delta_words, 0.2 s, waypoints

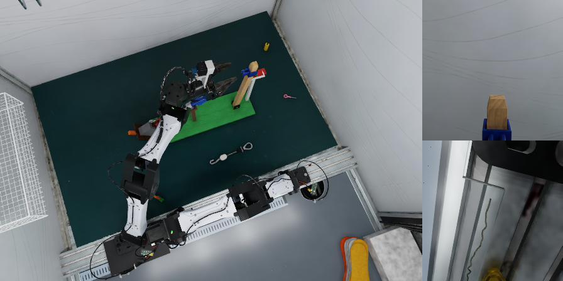R -107 1076 -54, 0 100 0, -57 0 82, 42. L 61 766 417, 92 -23 33, 33 -2 -94, 51. Camera 1093, 0 97 25, 100 0 0

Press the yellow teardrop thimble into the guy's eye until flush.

R left 1 away 2 tipaway 0 open 1 L right 0 open 1
